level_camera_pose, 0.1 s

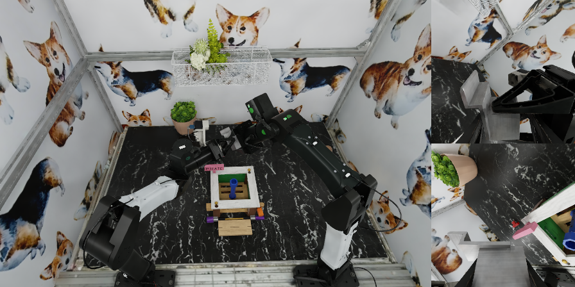R 59 605 512, -54 77 34, 44 60 -66, 46. L 37 593 509, 83 -2 56, 35 -77 -54, 51. Camera 891, -1 76 64, 100 1 0
R515651378446577534544560434046 L509648377583498556535423446051

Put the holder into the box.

R515650379445576536543562435000 L506650375583499555535423447051
